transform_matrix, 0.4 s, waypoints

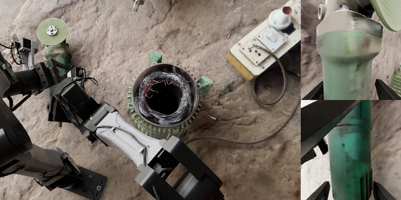R 165 327 35, 5 71 -70, 35 -67 -66, 68. L 255 377 38, 63 -31 -71, 36 -69 63, 78. Camera 44 10 815, 28 11 -95, 35 -94 0
right matrix: 0.937 0.345 0.054 0.165 0.205 -0.669 0.714 0.327 0.283 -0.658 -0.698 0.035; gripper: 0.068
left matrix: 0.687 0.360 0.631 0.255 0.651 -0.690 -0.314 0.377 0.323 0.627 -0.709 0.038; gripper: 0.078

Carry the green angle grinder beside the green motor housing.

right matrix: 0.936 0.344 0.070 0.169 0.196 -0.679 0.708 0.317 0.291 -0.649 -0.703 0.042; gripper: 0.069
left matrix: 0.691 0.374 0.619 0.243 0.650 -0.696 -0.305 0.391 0.317 0.613 -0.724 0.058; gripper: 0.080
